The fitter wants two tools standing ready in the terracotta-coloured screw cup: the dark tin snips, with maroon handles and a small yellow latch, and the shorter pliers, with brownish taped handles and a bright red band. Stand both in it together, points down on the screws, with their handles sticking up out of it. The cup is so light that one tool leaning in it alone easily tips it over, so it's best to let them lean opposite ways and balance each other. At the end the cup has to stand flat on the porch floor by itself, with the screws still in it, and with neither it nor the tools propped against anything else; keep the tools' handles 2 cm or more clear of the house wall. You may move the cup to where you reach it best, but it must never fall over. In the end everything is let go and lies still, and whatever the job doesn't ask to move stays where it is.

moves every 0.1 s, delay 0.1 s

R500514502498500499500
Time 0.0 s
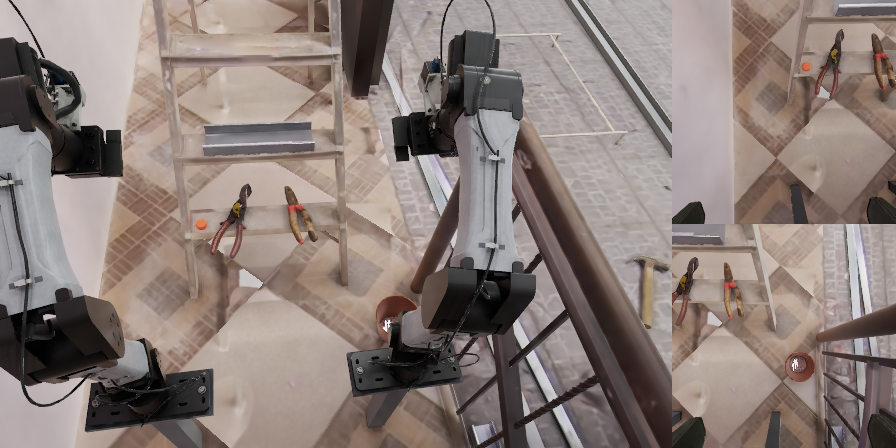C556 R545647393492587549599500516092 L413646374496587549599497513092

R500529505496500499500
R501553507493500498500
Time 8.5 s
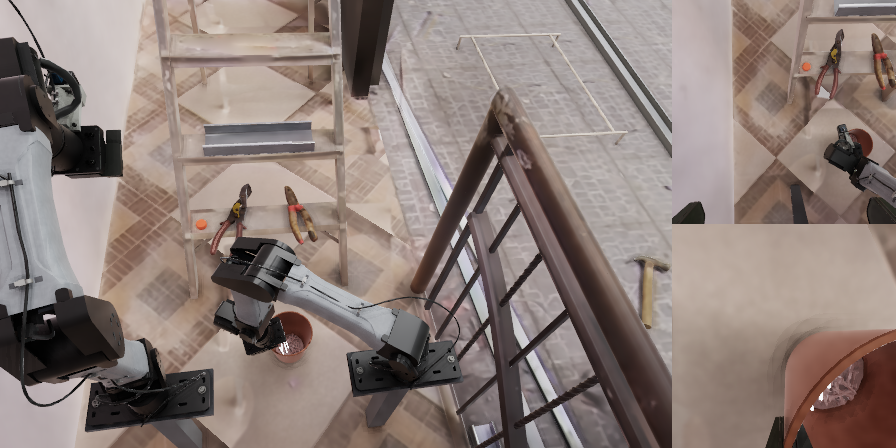C556 R475806366508596525593484533005 L413646374496587549599497513092

R500498505505501499496
R501498503503501499496
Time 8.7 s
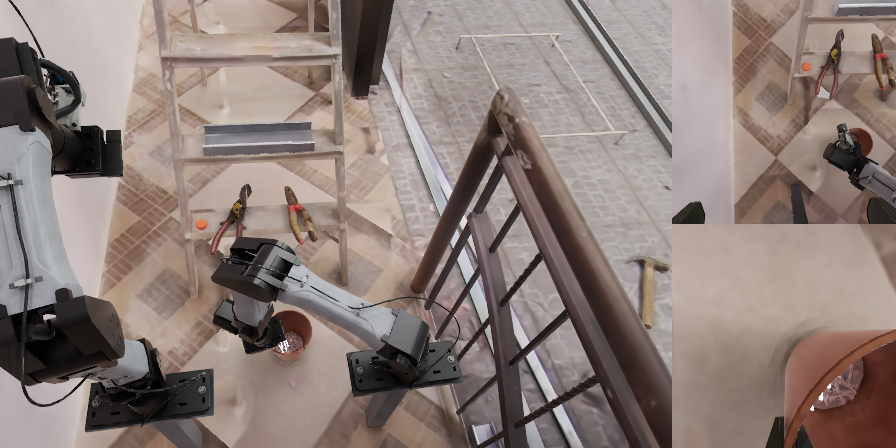C556 R474806367508596527593483532005 L413646374496587549599497513092

hold
hold
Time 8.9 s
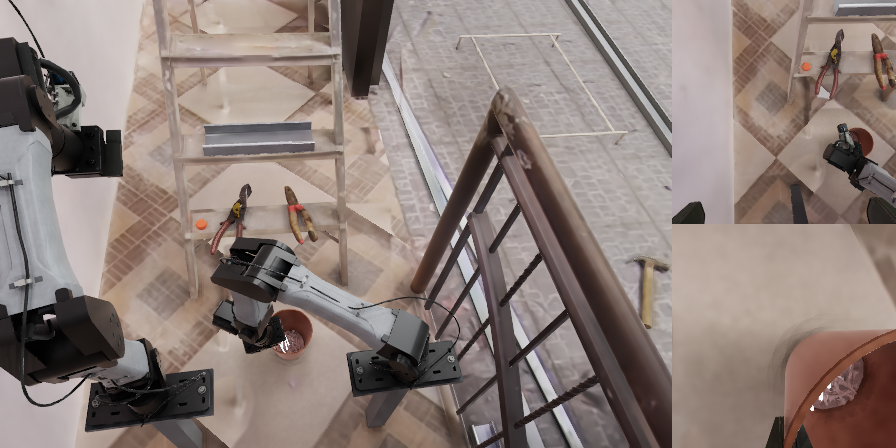C556 R475806367509595529593482531005 L413646374496587549599497513092

hold
hold
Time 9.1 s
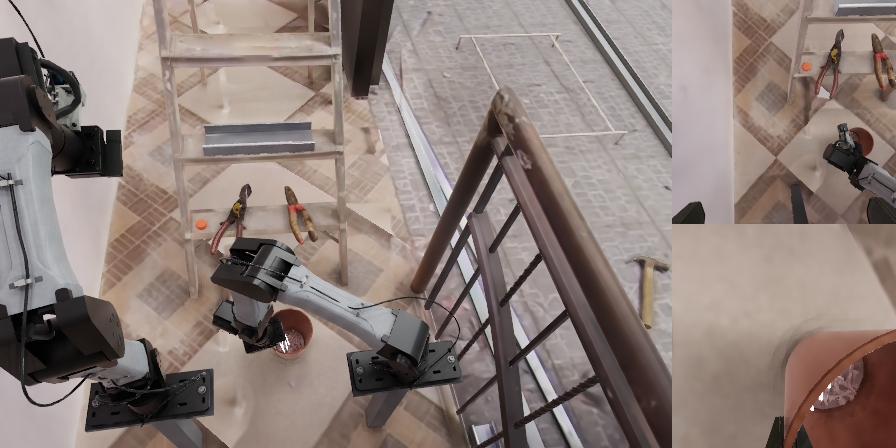C556 R475806367509595529593482531005 L413646374496587549599497513092

hold
R499503499
R499506499
R499508499
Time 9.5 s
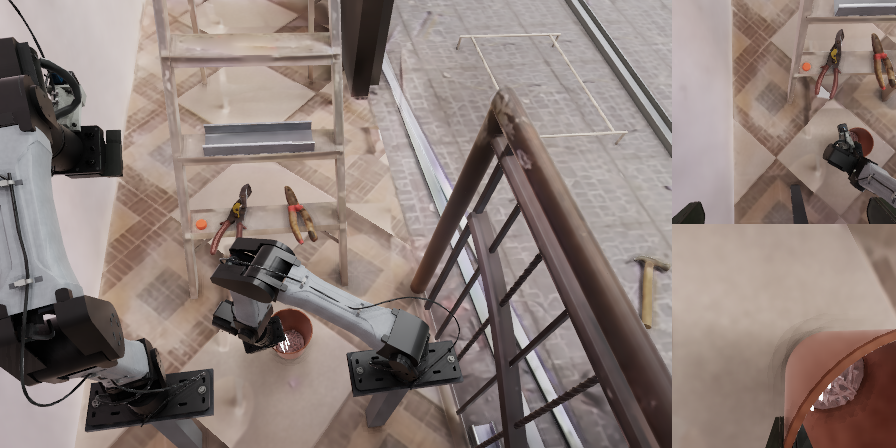C556 R474806367509595529593482531005 L413646374496587549599497513092

R502510499
R503511499
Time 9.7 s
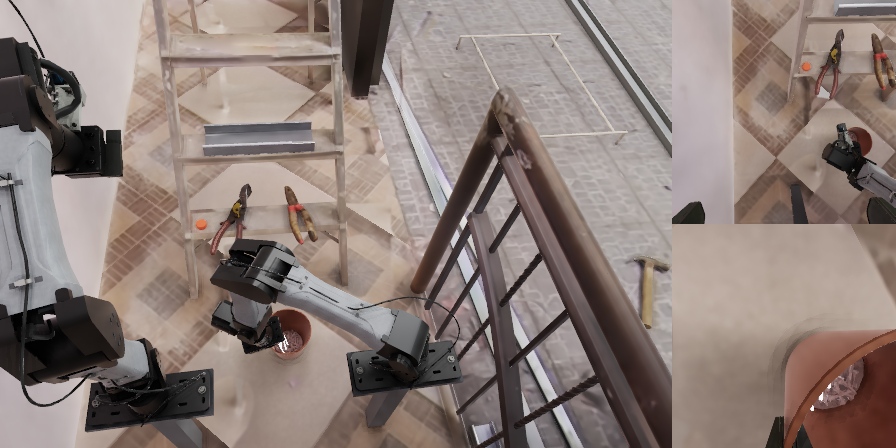C556 R474807368509595529593482531005 L413646374496587549599497513092

R503510499
R502509499
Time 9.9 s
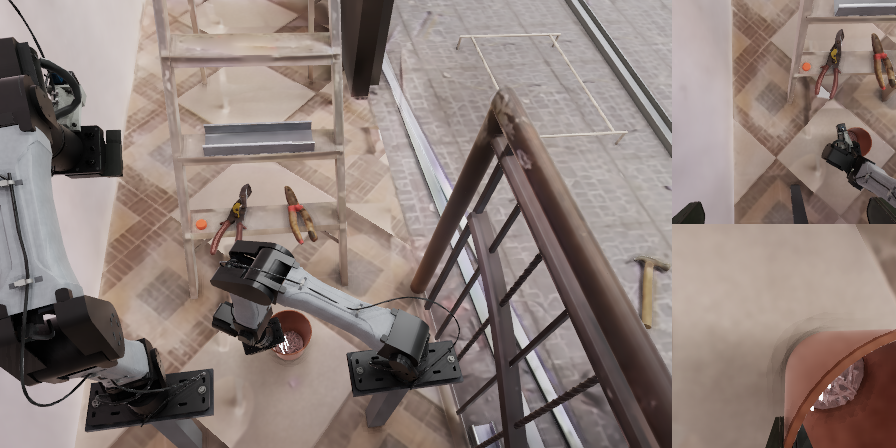C556 R474808367509595529593481531005 L413646374496587549599497513092

R501509500
R500508500
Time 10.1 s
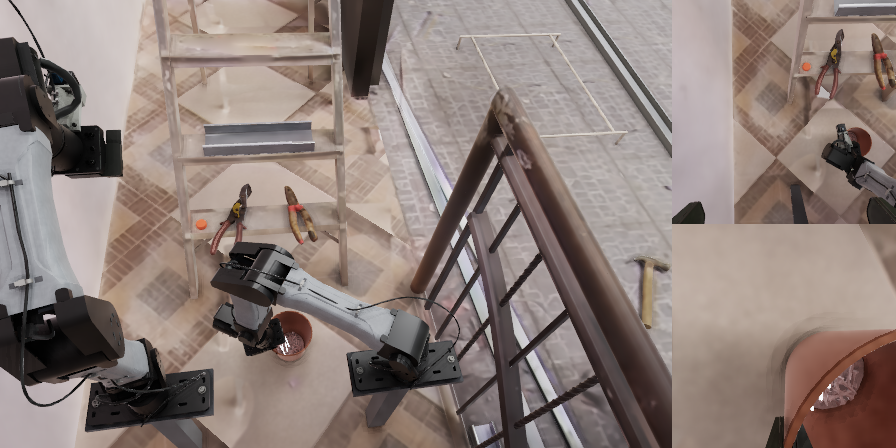C556 R474809367510595529593481531005 L413646374496587549599497513092

R500507500
R500507500
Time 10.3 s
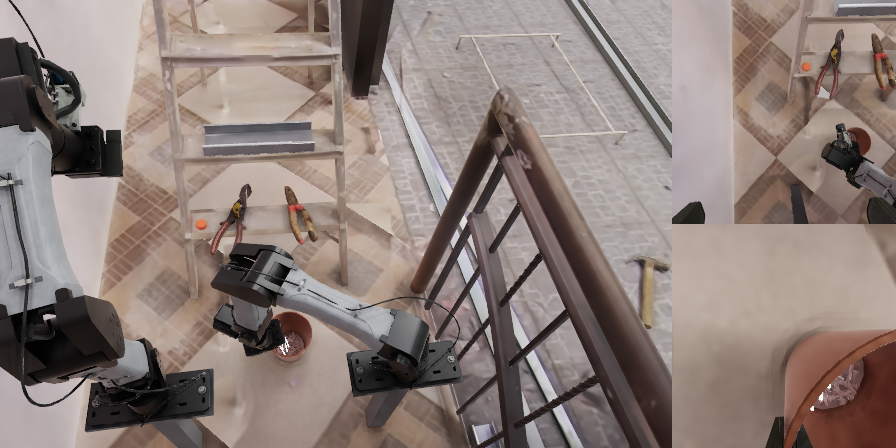C556 R474810367510595529593481531005 L413646374496587549599497513092

R500507500
R501507499
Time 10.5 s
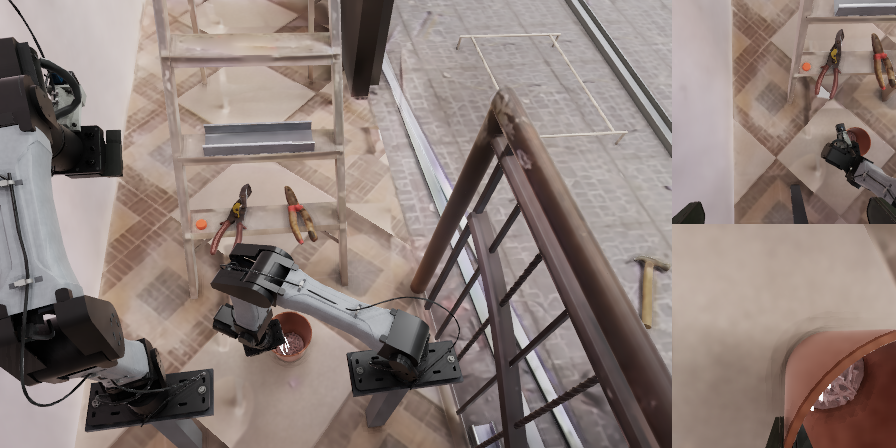C556 R474811367510595529593481531005 L413646374496587549599497513092

R500500500
R500500500500500500496
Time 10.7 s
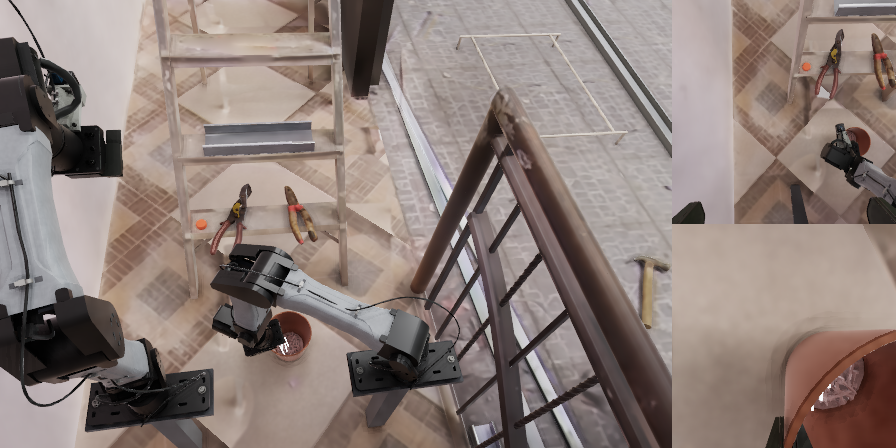C556 R474811368510595530593481531005 L413646374496587549599497513092

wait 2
R500500500500500500540
R500500500500500500540
R500501500500500500530
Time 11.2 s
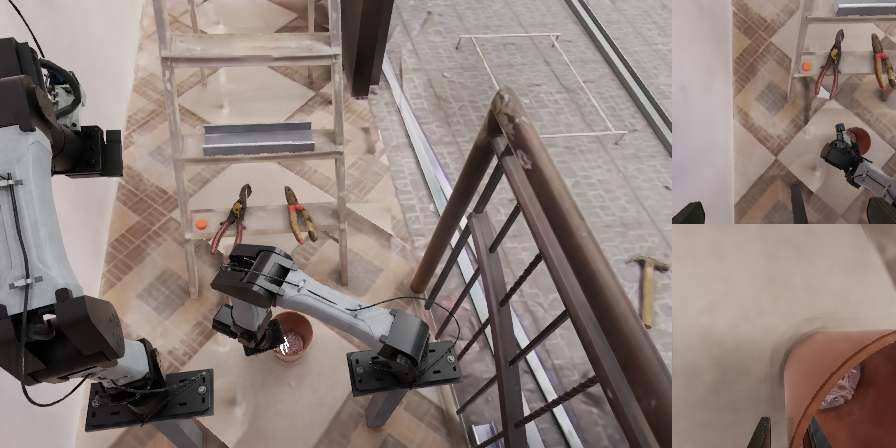C556 R474811368510595530593480531031 L413646374496587549599497513092

R499501499499500501507
hold
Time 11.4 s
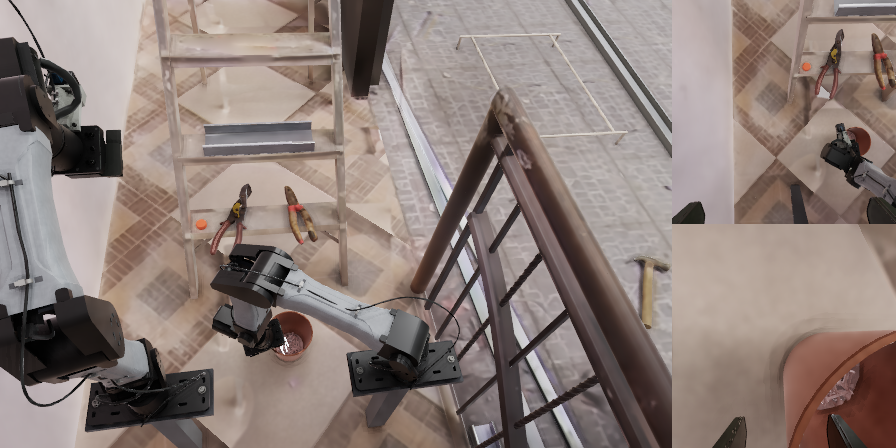C556 R474810368510595531593480531048 L413646374496587549599497513092

hold
hold
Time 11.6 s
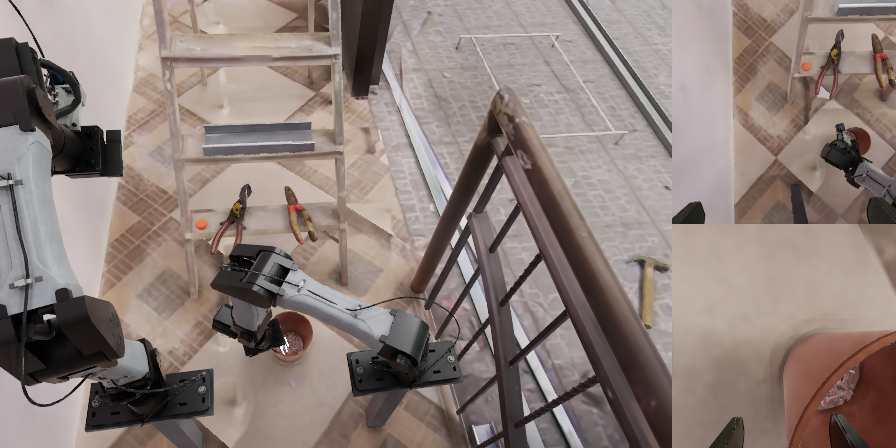C556 R474810368510595531593480531049 L413646374496587549599497513092

hold
hold
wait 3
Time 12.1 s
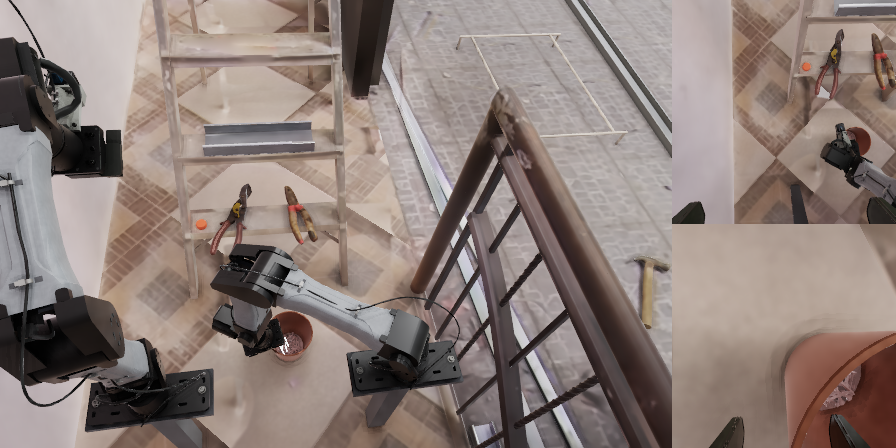C556 R474811368510595530593481531049 L413646374496587549599497513092

hold
hold
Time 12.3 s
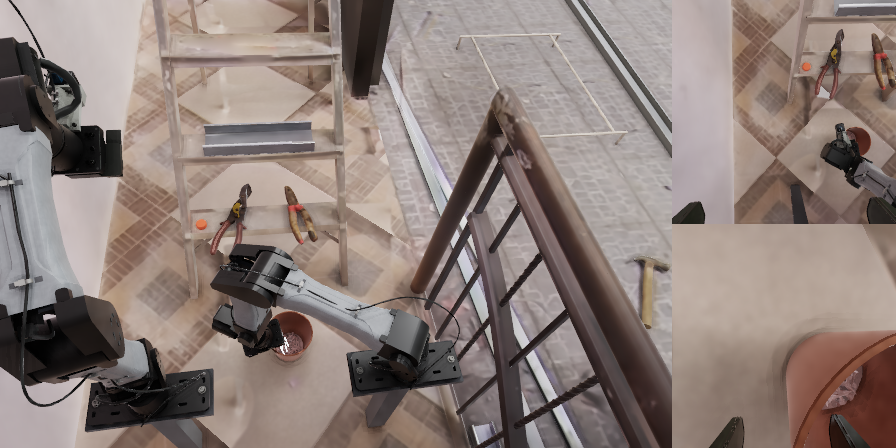C556 R474811368509595530593481531049 L413646374496587549599497513092

hold
R495484502501500501540 L502511507500501500500
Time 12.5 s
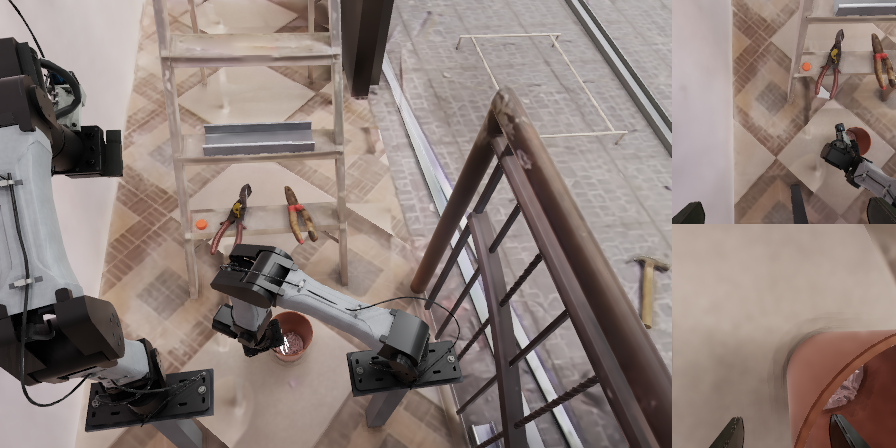C556 R474811368509595530593481531049 L413646374496587549599497513092

R489468505502500503540 L505523515500502499500
R488446507504500504521 L511544526499505498500
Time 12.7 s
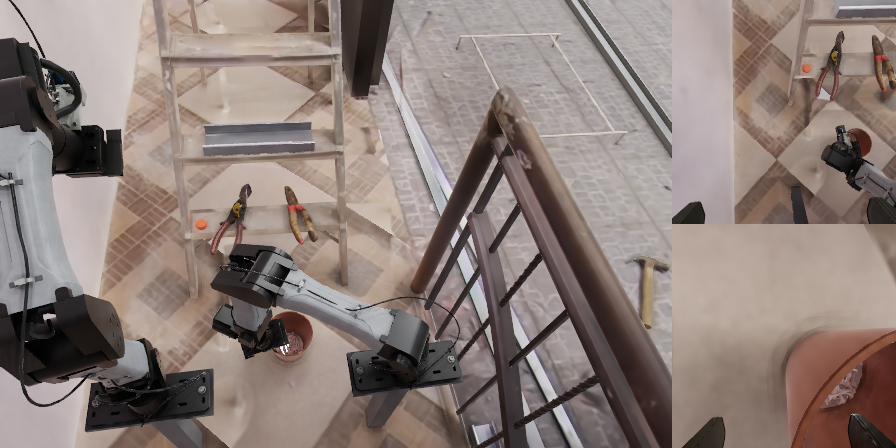C556 R475810367510595529593481531079 L413647376496587549599497512092

R483430512506500507500 L515558532499506498500
R486424519509500509500 L518567533500506498500
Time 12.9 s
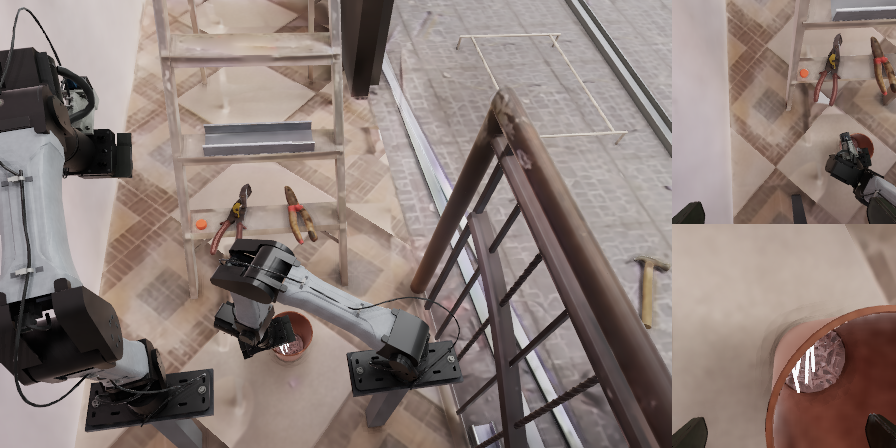C556 R476803367510595530593481531090 L414655382498586551600497509092

R494426524511500509500 L520571532500506498500
R508434531513499507500 L520573531499505498500
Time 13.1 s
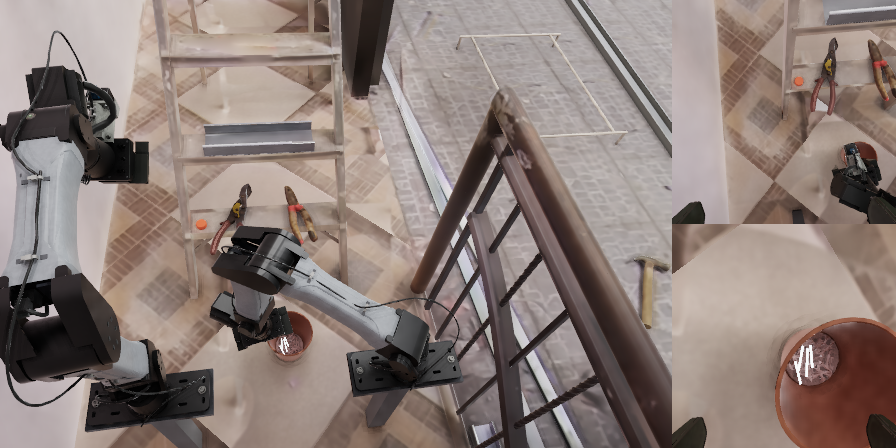C556 R473791368504594533594486531091 L417665389500585553600497504092

R517440539515499506500 L520574530499505498500
R523446547516499505500 L520575527500504498500
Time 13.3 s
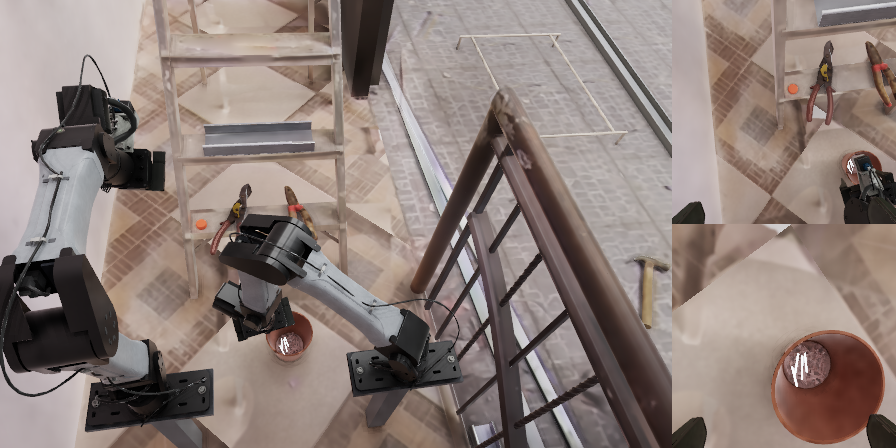C556 R474782372498593538595490530091 L420677396503584555600497500092

R526449550517499504500 L521576525501504498500
R527454554517498503500 L523577521502504498500
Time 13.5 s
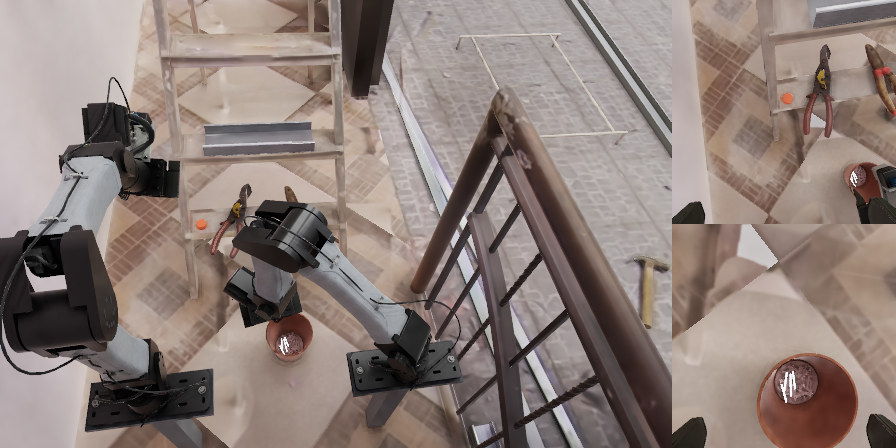C556 R478774379494589545596493528091 L423689402505582557600496497092

R528458555516497503500 L523579519502504499500
R528464556515497502500 L524580515502505499500
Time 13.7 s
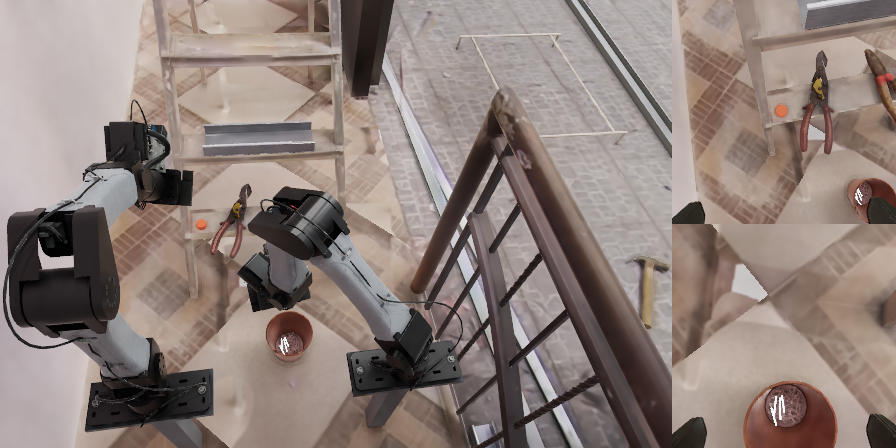C556 R482768387490585552596495527091 L426701408507579561600496494092

R528469555514496502500 L524580512502504499500
R524473554512495502500 L524579508503504500500
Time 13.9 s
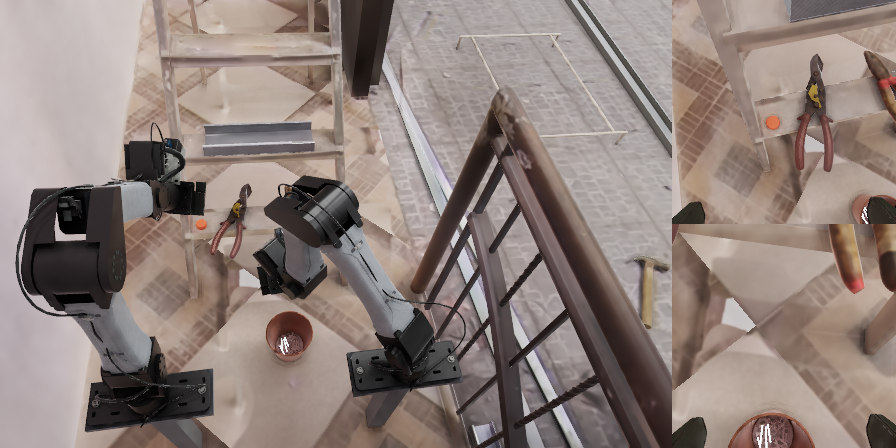C556 R487763397488580559597496525091 L430713412509576565600496491092

R521476554511494503500 L524578506503504500500
R516479555510494503500 L524577503504504500500
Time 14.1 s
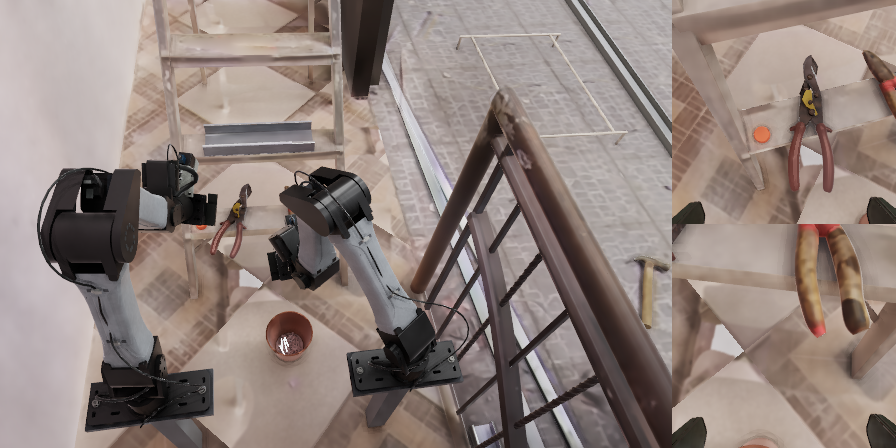C556 R491760406486575564597497524091 L434726416511572569599497487092

R512482556510494504500 L523576502505503500500
R506488548508494503500 L519564497504503500500
